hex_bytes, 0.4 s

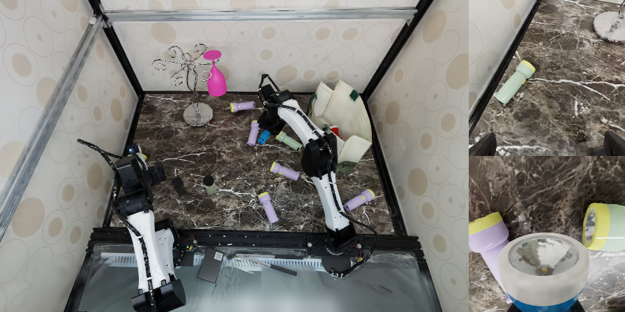R 130 905 631, -7 99 15, 84 14 -53, 34. L -322 784 392, -21 65 73, 96 0 28, 91. Camera 985, -1 87 49, 100 2 0

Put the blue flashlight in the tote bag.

8D7A422DF822A0853CFFF800800800800800800072
